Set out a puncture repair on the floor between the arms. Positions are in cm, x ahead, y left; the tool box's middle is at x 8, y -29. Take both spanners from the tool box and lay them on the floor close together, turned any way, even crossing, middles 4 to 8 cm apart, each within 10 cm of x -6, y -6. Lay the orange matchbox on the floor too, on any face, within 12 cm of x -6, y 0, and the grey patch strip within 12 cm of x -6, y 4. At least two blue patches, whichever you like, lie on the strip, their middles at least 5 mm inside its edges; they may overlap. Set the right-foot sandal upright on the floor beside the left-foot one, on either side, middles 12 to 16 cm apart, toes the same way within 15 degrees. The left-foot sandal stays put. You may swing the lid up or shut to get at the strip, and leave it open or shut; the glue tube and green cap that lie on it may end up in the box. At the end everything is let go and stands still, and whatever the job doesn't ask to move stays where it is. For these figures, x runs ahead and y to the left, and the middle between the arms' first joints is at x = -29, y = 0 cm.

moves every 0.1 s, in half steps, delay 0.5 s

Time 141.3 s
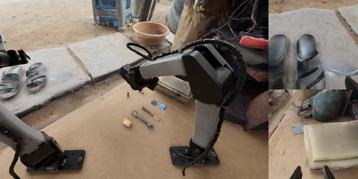C548 R535608367562542566574496433033 L352590373476559577594492535094

R503490486497498490500
R503490486497498490500
R502490488498498493500
R504490491500498494500
R504490495
R505490498
R505490498
R505490498
R505490498
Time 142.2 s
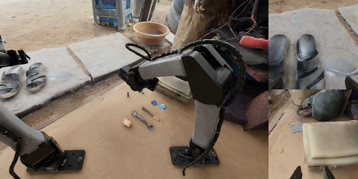C548 R534608366562542566574493434033 L352590373476559577594492535094

R505490498
R505490498
R505490498
R505490498
R505492498
R505494498
R503494497
R503494497
R503496497
R503496497
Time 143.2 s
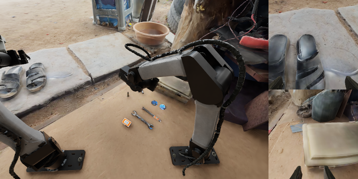C548 R534608366563541566575492434033 L352590373476559577594492535094

R503496497
R503496497
R503496499
R503496499
R503494499
R485482511491482507500
R467468524482464514500
R467466543472446517500
R468476563465432519500
R481500572460424511508
R483514575457414505508
R478518575456408505510
R476512576459404506506
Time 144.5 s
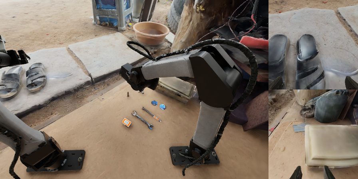C548 R533603366554546570582490444033 L352590373476559577594492535094

R476506576461402507508
R472494581466400511505
R472498581466398511508
R477512568460398509506
R481522557457398507508
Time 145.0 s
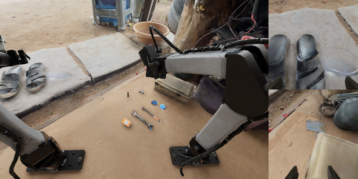C548 R539605377526569567597480483046 L352590373476559577594492535094

R482522547457400507505
R485526535456402509508
R490532520456404509505
R498544510463428507500
R508554501468452505500
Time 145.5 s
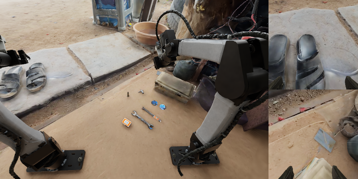C548 R543604394495584554593484534059 L352590373476559577594492535094

R512564492473472505500
R515564499480482503500
R518562504485488505500
R521556512490492505500
R511538515494494504500
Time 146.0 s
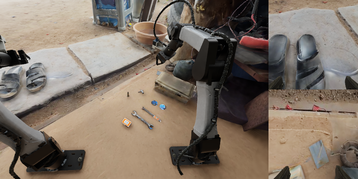C548 R547609404480594528569494572066 L352590373476559577594492535094

R503522514498496506500
R496510511501496509500
R492508510501496509500
R492508510503496510500
R492508510502496511500
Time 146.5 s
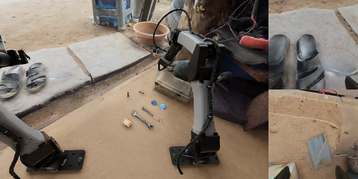C548 R552620404483597516565499576066 L352590373476559577594492535094

R490508509500496511500
R490508509500496511500
R490508509500496511500
R492510510500496511500
R492512510500498511500
R492512510502498511500
R492512510502498511500
R490514509500498511500
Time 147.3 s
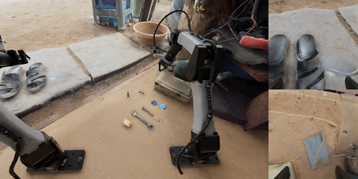C548 R553619404483597515564499576066 L352590373476559577594492535094

R490512509500498511500
R492510510500498511500
R493522512500498511500
R496532516500498511500
R498540516498496512500
R501550520498496512500
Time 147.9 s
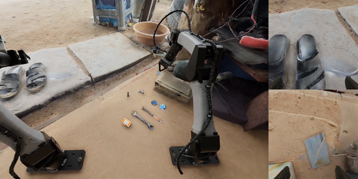C548 R553620404483597515564499577066 L352590373476559577594492535094

R500550522500496513500
R500546517500496513500
R495536513500496513500
R492530510500496513500
R489524511500496513500
R488524508500496513500
R488524508500498513500
R488522508500498513500
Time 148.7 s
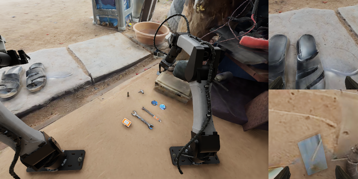C548 R555625406483598514564500577066 L352590373476559577594492535094

R488530508498498512500
R488538508496498509500
R488544508496498509500
R488548508495498509500
R489546507495498509500
R490548505495498509500
R489548502493498506500
R487550500493498508500
R485546499493498508500
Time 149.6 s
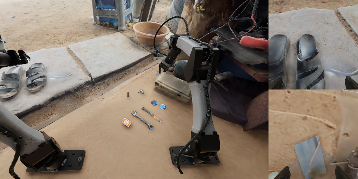C548 R555627407484598514564499577066 L352590373476559577594492535094

R484540498492498510500
R482538496492498510500
R482534496492498510500
R481530495494498511500
R481526495493498512500
